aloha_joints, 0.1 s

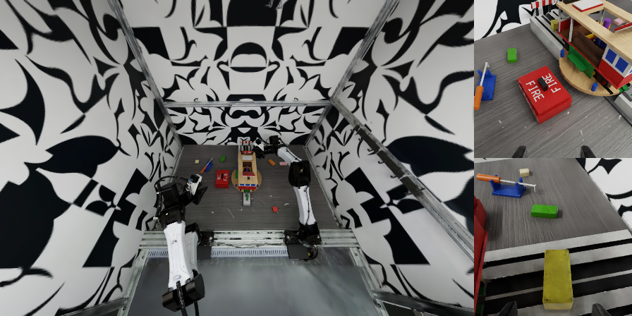R joints 11 146 126 -31 -58 -46, 561 -58 119, 17 89 -43, 98 -19 -1, 51. L joints 21 33 41 -47 45 31, 212 255 242, 74 -49 -46, -55 -84 0, 36. Camera -116 79 904, 62 -1 -78, -1 -100 1
[0.368, 0.581, 0.712, -0.817, 0.789, 0.546, 0.40, 0.196, 2.552, 2.197, -0.537, -1.005, -0.797, 0.56]

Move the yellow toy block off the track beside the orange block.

[0.368, 0.581, 0.712, -0.817, 0.789, 0.546, 0.41, 0.200, 2.552, 2.183, -0.509, -1.000, -0.785, 0.56]
